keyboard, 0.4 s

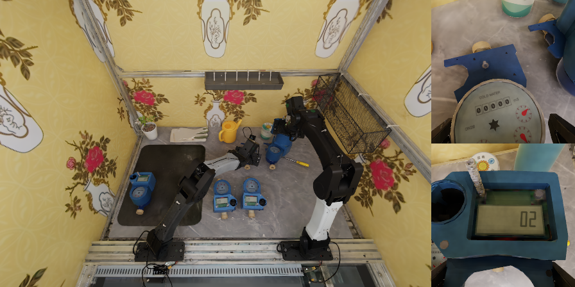R 338 641 613, 9 85 51, 98 2 -20, 86. L 181 813 605, 34 68 65, 90 -2 -44, 88. Camera 883, -1 76 65, 100 1 0

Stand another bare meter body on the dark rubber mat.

R> x15
